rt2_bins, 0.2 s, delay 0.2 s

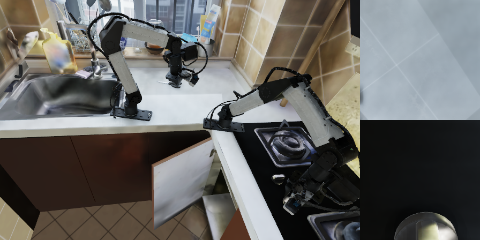R -366 -444 36, -2 6 -100, 65 76 4, 45. L 137 25 121, 27 -9 -96, -90 33 -28, 0. Camera -760 -41 663, 76 3 -65, 11 -99 8

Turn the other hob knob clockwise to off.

0 128 129 126 129 127 128 138 128 128 128 128 128 128 255
